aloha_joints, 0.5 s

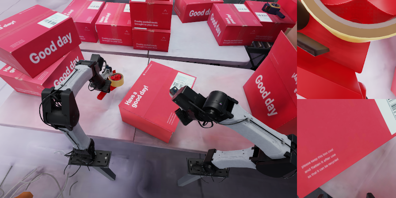R joints 62 69 83 -82 24 14, 171 -135 284, 52 11 -85, 60 -75 27, 45. L joints -2 95 79 -61 6 12, 350 279 151, 22 -11 -97, -27 -96 5, 30. Camera -184 10 864, 57 2 -82, 7 -100 3
[-0.042, 1.662, 1.386, -1.069, 0.106, 0.212, 0.32, 1.078, 1.204, 1.446, -1.432, 0.416, 0.250, 0.48]

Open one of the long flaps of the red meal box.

[-0.013, 1.655, 1.183, -0.696, 0.080, 0.173, 0.00, 1.128, 1.460, 1.615, -1.393, 0.315, 0.139, 0.47]
